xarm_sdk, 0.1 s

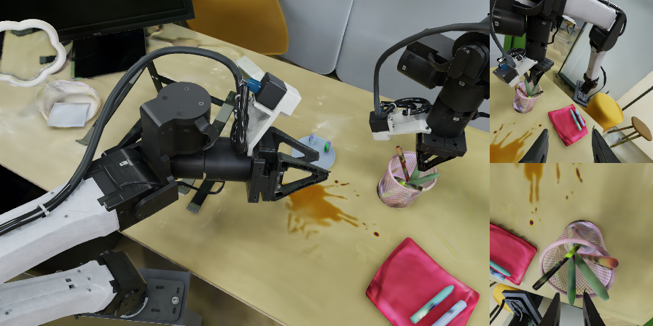R 262 -126 135, -17 0 -98, 97 -19 -17, 20. L 153 93 290, 9 -98 -17, -87 -16 47, 41. Camera -75 148 695, 48 8 -87, 9 -100 -4
right.set_servo_cartesian([262.0, -125.9, 134.6, -170.1, 1.7, 79.0])
right.set_gripper_position(186)
left.set_servo_cartesian([152.9, 93.3, 289.9, 109.6, -60.0, -12.1])
left.set_gripper_position(379)

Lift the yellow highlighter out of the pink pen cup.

right.set_servo_cartesian([261.1, -127.9, 132.2, -170.0, 1.2, 78.6])
right.set_gripper_position(184)
left.set_gripper_position(385)
